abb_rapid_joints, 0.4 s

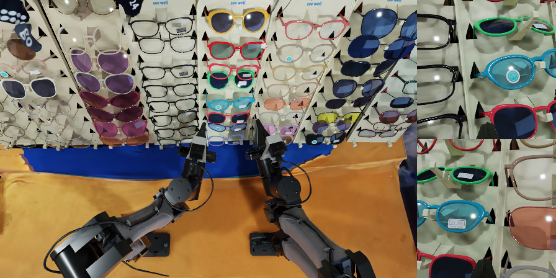R joints 19 63 11 68 5 -4, 317 -129 255, 94 24 26, 24 -97 3, 0. L joints -50 81 22 73 -37 11, 310 20 248, 95 -22 20, -21 -98 -6, 0. Camera 48 18 903, 33 -2 -94, -1 -100 2
T_ROB_R: MoveAbsJ [19.4,62.8,11.2,67.5,5.0,-3.6], vmax, fine, tool0;
T_ROB_R: g_MoveTo 0.0;
T_ROB_L: MoveAbsJ [-50.1,80.6,22.4,72.8,-36.5,11.2], vmax, fine, tool0;
T_ROB_L: g_MoveTo 0.0;

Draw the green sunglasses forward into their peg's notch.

T_ROB_R: MoveAbsJ [22.5,44.0,25.6,24.6,10.7,-0.4], vmax, fine, tool0;
T_ROB_L: MoveAbsJ [-49.9,60.1,34.1,28.2,-32.0,3.1], vmax, fine, tool0;
